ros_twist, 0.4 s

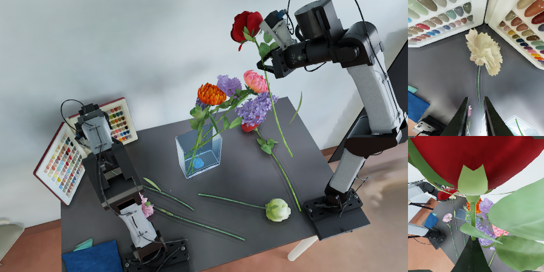R 284 -87 465, 57 53 -63, 52 -82 -22, 0. L 329 398 108, 6 10 -99, 73 -68 -3, 27. Camera -248 223 1001, 55 -16 -82, -28 -96 0

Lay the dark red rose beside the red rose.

right_twist: {linear: {x: 0.038, y: -0.097, z: -0.037}, angular: {x: -0.09, y: 0.14, z: -0.16}}
right_gripper: {position: 0.000}
left_twist: {linear: {x: 0.000, y: 0.000, z: 0.000}, angular: {x: 0.00, y: 0.00, z: 0.00}}
left_gripper: {position: 0.028}
